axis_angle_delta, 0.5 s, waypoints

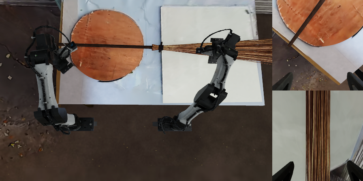R 433 -492 150, 42 -4 -91, 91 1 42, 93. L 334 322 228, 28 -17 -94, -76 -64 -11, 94. Camera 8 18 1278, 16 -6 -99, 0 -100 6

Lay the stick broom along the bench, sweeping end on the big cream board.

right position: 0.0 -0.1 -0.3; rotation: -0.32 0.80 0.51 0.4; gripper: 9.4
left position: 0.0 0.0 0.0; gripper: 9.4
